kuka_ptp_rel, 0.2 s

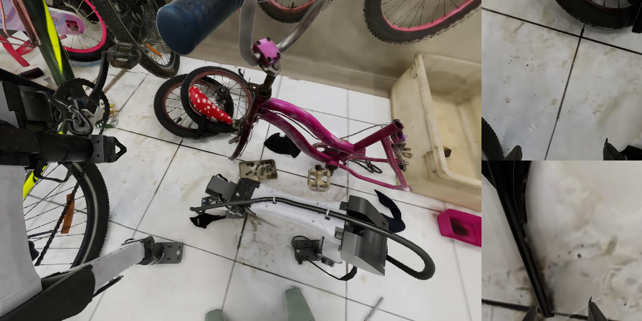R joints 64 104 74 -51 0 -26, 158 18 67, 6 15 -99, 100 -1 6, 35. L joints 12 78 99 -85 7 12, 276 351 307, 46 -2 -89, -2 -100 1, 58. Camera 50 -2 715, 42 -2 -91, -2 -100 1

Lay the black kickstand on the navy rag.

R: PTP_REL {A1 1.62, A2 2.63, A3 2.66, A4 -1.40, A5 -0.24, A6 -0.96}
R: GRIP(36.1)
L: GRIP(58.2)
